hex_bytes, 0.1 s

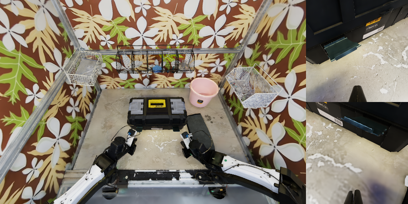R 177 805 294, -40 65 65, 85 -1 53, 0. L -126 777 307, 47 56 68, 83 -2 -55, 0. Camera 874, -1 78 62, 100 2 0

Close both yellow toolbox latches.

8187A38437D07B9804FFF80885F83082F7B37F9FFF
